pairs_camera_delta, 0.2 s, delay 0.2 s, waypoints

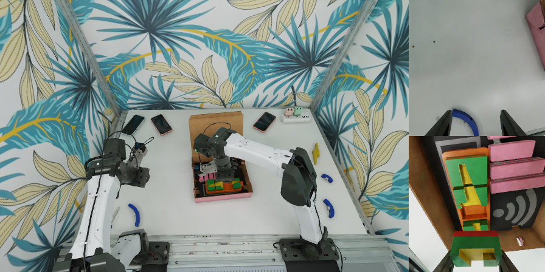R 89 161 818, 20 57 80, 0 -81 58, 46. L -241 153 763, 12 25 96, 97 18 -17, 52. Camera 859, -2 -62 -78

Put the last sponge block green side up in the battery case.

R: position x=+8 y=+9 z=+11 rotation rx=-3.5 ry=+2.0 rz=-5.3 grip=-7 | L: position x=+0 y=+0 z=-1 rotation rx=+0.0 ry=-0.1 rz=+0.1 grip=-1
